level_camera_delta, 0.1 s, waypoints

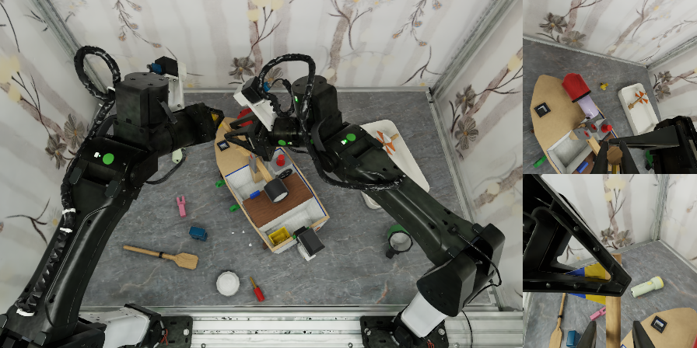R -56 531 363, -92 32 24, 30 14 94, 30. L -89 496 374, 53 51 68, 80 -57 -19, 11. Camera 858, 0 89 45, 100 0 0

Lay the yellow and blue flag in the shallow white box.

R501499500500499500470 L499500500501499501489
